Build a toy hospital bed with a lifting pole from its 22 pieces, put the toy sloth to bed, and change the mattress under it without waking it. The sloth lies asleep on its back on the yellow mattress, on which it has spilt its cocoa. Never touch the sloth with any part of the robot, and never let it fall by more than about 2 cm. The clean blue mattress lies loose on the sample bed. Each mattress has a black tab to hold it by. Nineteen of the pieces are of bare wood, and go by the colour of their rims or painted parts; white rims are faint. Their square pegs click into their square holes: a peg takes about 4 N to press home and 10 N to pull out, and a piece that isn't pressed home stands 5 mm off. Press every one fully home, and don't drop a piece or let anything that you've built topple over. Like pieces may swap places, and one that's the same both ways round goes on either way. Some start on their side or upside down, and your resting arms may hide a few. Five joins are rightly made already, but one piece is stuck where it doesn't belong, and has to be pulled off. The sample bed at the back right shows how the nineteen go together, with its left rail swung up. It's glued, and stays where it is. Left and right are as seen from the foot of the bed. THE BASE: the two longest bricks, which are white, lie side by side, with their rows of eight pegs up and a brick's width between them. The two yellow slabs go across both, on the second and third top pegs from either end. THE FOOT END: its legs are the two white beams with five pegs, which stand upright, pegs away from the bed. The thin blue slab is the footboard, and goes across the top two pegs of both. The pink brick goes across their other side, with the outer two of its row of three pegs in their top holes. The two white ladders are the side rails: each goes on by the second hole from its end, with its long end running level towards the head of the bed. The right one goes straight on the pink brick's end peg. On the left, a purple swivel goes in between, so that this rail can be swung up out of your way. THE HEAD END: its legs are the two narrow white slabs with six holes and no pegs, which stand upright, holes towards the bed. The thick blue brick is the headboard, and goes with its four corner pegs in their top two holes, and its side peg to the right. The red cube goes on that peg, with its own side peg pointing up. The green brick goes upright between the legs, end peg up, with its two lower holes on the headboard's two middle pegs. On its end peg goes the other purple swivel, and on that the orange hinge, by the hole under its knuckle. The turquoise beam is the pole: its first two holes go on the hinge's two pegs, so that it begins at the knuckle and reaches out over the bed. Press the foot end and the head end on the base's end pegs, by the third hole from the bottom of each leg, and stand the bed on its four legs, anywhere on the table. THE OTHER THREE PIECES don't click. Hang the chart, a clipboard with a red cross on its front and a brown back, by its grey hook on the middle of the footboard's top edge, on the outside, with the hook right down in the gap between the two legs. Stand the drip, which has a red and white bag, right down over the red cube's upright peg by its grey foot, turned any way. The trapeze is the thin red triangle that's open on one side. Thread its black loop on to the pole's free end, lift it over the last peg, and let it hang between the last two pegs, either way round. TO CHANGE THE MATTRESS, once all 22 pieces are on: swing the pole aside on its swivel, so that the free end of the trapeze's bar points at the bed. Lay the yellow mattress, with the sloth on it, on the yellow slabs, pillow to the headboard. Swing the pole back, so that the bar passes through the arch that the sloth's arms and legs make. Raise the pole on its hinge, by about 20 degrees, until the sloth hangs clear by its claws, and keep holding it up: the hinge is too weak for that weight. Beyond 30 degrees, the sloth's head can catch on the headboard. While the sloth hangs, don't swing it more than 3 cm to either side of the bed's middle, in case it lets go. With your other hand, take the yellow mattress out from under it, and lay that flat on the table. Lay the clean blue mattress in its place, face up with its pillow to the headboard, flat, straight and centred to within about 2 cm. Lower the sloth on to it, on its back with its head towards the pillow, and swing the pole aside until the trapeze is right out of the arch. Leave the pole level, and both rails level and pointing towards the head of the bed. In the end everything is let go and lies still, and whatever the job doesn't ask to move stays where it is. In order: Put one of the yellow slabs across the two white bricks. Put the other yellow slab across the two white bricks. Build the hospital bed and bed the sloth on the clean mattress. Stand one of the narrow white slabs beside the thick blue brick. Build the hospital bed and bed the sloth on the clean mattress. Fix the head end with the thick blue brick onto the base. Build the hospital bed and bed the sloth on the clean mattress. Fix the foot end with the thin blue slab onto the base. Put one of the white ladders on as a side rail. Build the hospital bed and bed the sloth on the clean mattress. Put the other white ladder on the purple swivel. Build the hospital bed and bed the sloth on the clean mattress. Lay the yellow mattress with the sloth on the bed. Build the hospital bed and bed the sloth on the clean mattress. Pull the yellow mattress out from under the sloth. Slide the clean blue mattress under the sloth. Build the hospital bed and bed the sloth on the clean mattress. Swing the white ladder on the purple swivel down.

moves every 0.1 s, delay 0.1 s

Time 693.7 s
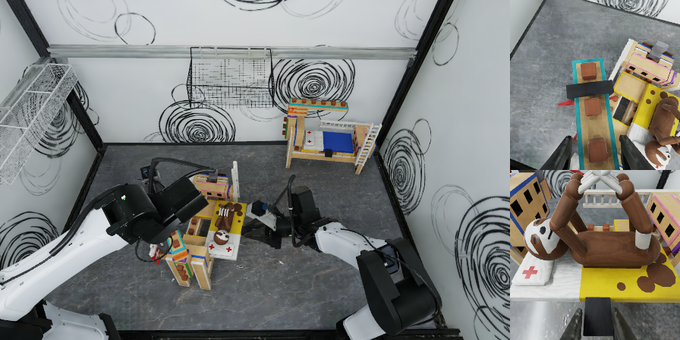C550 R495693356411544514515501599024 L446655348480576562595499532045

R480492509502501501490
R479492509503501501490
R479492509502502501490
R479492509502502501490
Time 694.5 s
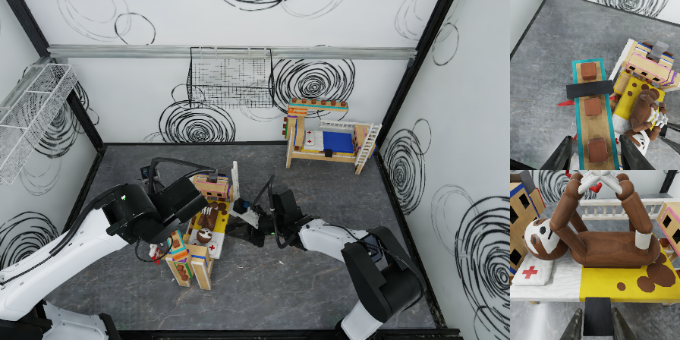C550 R483693357411544512515502599024 L446655348480576562595499532045

R485491509503501502490
R487490508504501502490
R490493507504501502490
R492496507504501502490
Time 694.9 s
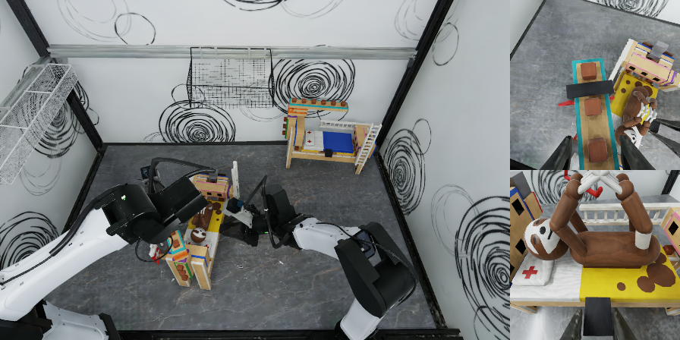C550 R479693358411544512514502599024 L446655348480576562595499532045

R495499506503501501490
R496501506503501501490
R497500505
R498502503
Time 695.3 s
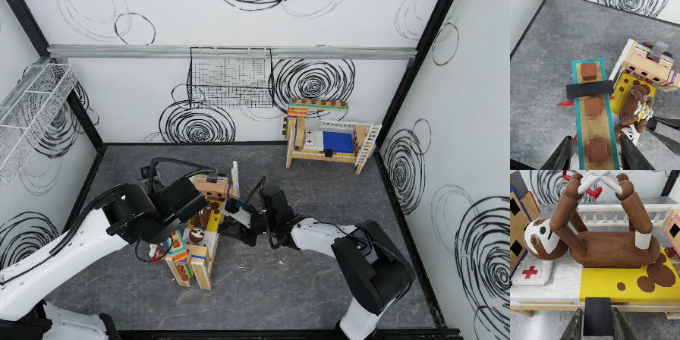C550 R478694358411543513514501599024 L446655348480576562595499532045

R500504502500501499490
R500504501
R501504501
R501504501
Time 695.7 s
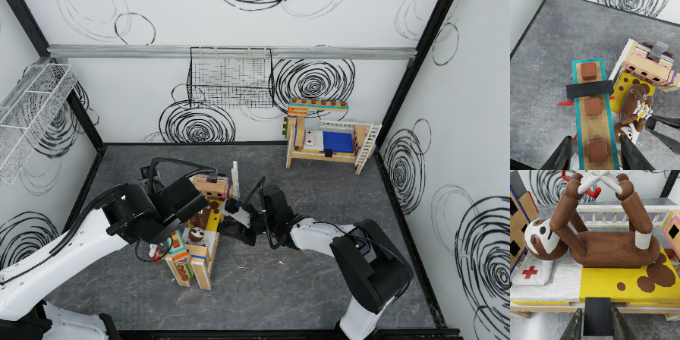C550 R478694359411543513514500599024 L446655348480576562595499532045

R501504501
R501504501
R501504501
R501504501
R501503501
R501503501
R501503500
R501503501
R501503500
R501503500
R501503500
R501503500
R501503500
R501503500
R501503500
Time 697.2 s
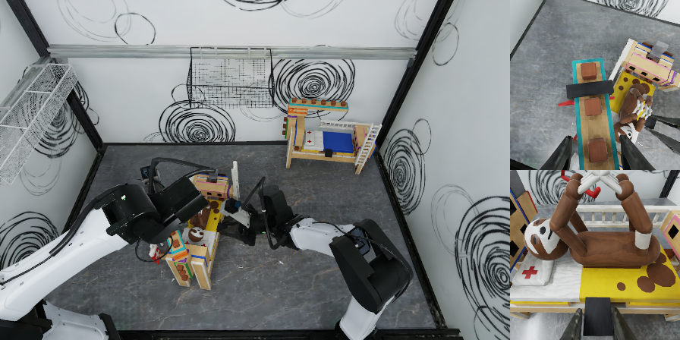C550 R478694359411543513515500599024 L446655348480576562595499532045

R501503500
R501503500
R501503500
R501503500
R501503500
R501503500
R501502500
R501501500500500500521
R500500500500500500521 L501500500500501500500
R500500500500500500518 L508501505499504500500
R500498499 L514501510499507500500
R500497499 L515501509499508500500
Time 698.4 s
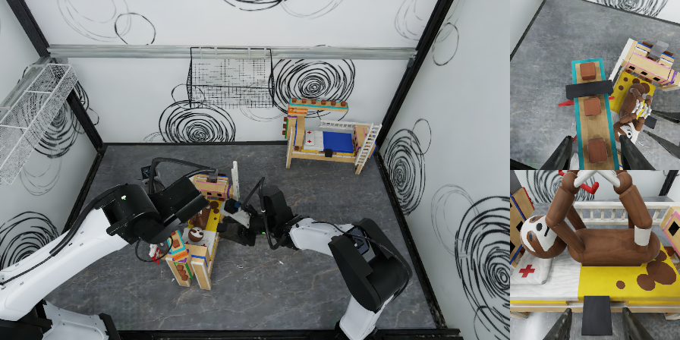C550 R478695359411544514515500599044 L447655348480576562595500531045

R500497499 L514499508499508499500
R499497498 L512497505500508498500
R499496499 L512497505500508498500
R500497498 L513497504500509497500
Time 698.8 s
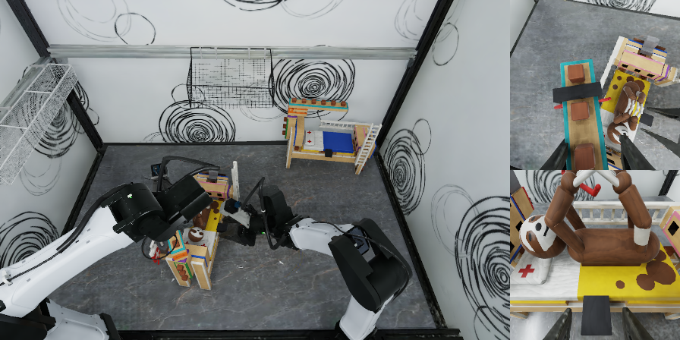C550 R478695359411544514516500599044 L450656350483576562597502524045

R500496498 L513498504500510497500
R499496498 L514498503500511497500
R499497498 L513498503500512497500
R499496498 L513499502499512497500
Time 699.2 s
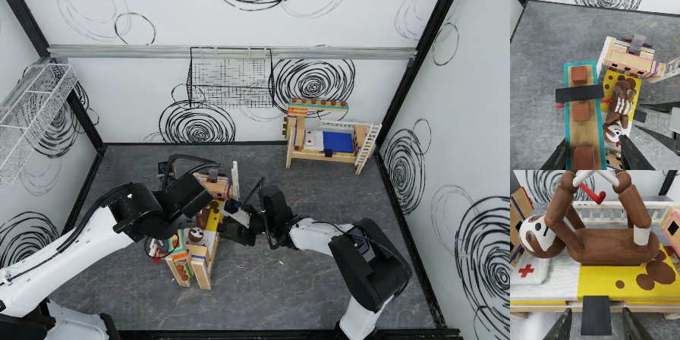C550 R478695359411544514516500599044 L453655351488576564599502516045

R499496498 L513499501499512497500
R499496498 L513498500500512497500
R499496498 L513498499500512497500
R499496498 L512498498500511497500
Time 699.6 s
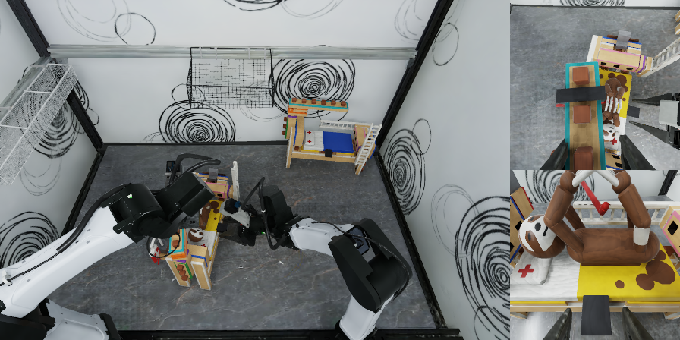C550 R478695359411544514516500599044 L456656352494577564600503505045

R499496498 L511497498500511497500
R499497498 L511498498500510497500
R499497498 L511498497500510496500
R500497498 L511498497500509496500
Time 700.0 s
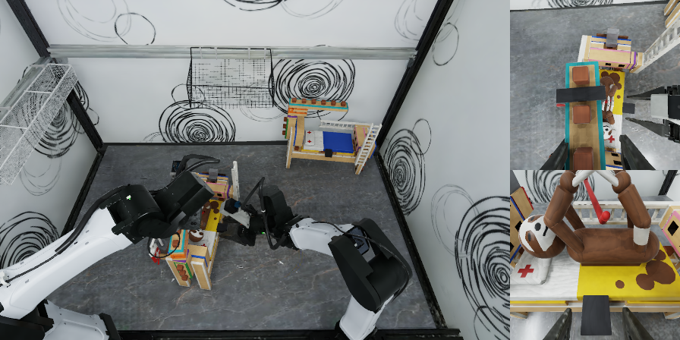C550 R478695359411544514516500599044 L459656352499577564600504497045

R500497498 L510497497500509496500
R500497498 L509497497501507496494
R500497498 L508497497501506496494
R499497498 L506497497501504496504
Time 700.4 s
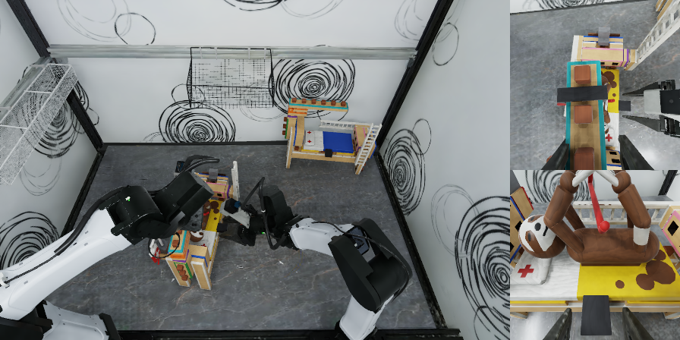C550 R478695359411544514516500599044 L460656352503577563600504491041

R499497498 L505497498500503496505
R500497498 L502497498500503496500
R500497498 L501497498500502496500
R500497498 L501497498500502496500
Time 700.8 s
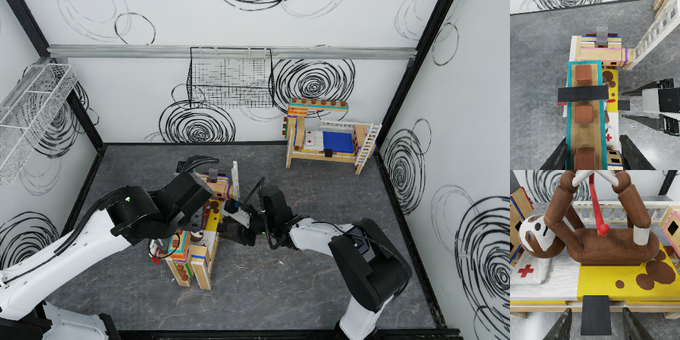C550 R478695359411544514516500599044 L461656351504577563599504490045

R500497499 L501496498501502496500
R500497498 L502497498501502496500
R499497498 L502497498501502496500
R500497498 L502497499500502496500
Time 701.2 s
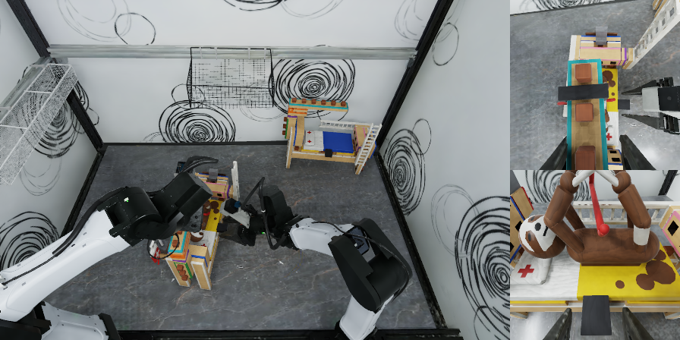C550 R478695359411544514516500599044 L461656351504577563599504489045

R500497499 L502497499500502496500
R499497498 L502496499500501496500
R500497498 L502496499501501496500
R500497498 L502496499501501496500
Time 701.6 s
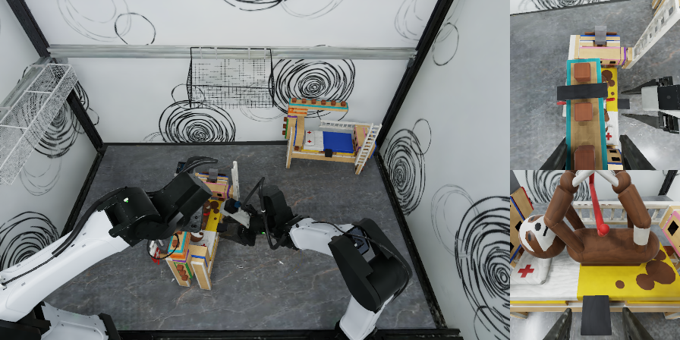C550 R478695359411544514516500599044 L461656351505578563599504488045

R499497498 L502496499501501496500
R500497498 L502496499501501496500
R500497498 L502496499501501496500
R500497499 L501497499500501496500
R500497499 L501498500
R500497499
